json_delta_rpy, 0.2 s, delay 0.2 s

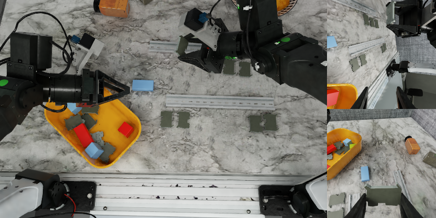R 334 -22 154, 24 83 -50, 97 -25 6, 46. L 218 119 175, 12 -89 -45, -19 -46 87, 41. Camera 7 -6 712, 30 6 -95, 2 -100 -5

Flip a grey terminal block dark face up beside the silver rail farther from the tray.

{"right": {"position": {"x": 7.4, "y": -5.8, "z": -13.3}, "rotation": {"roll": -8.0, "pitch": 1.1, "yaw": 0.9}, "grip": 0.39}, "left": {"position": {"x": -10.9, "y": 12.0, "z": -8.1}, "rotation": {"roll": 7.2, "pitch": -0.9, "yaw": -3.6}}}
